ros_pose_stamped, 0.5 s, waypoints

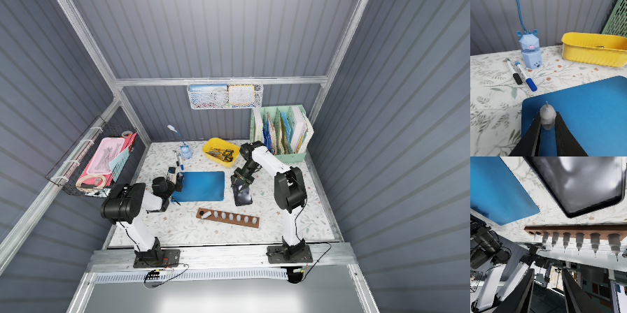R 275 -68 148, -39 51 -77, -53 -80 -26, 38. L 414 262 48, 89 -25 -38, -27 -96 0, 20. Camera -130 -60 892, 63 -1 -77, -3 -100 -1
right_pose: {position: {x: 0.2754, y: -0.0676, z: 0.1485}, orientation: {x: -0.911, y: 0.230, z: 0.268, w: 0.211}}
right_gripper: {position: 0.0384}
left_pose: {position: {x: 0.4144, y: 0.2616, z: 0.0482}, orientation: {x: 0.823, y: -0.114, z: 0.551, w: 0.076}}
left_gripper: {position: 0.0198}

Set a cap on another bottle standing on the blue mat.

right_pose: {position: {x: 0.2576, y: -0.0141, z: 0.1361}, orientation: {x: -0.961, y: -0.156, z: 0.163, w: 0.158}}
right_gripper: {position: 0.0387}
left_pose: {position: {x: 0.4218, y: 0.2578, z: 0.0322}, orientation: {x: 0.818, y: -0.110, z: 0.559, w: 0.074}}
left_gripper: {position: 0.0147}
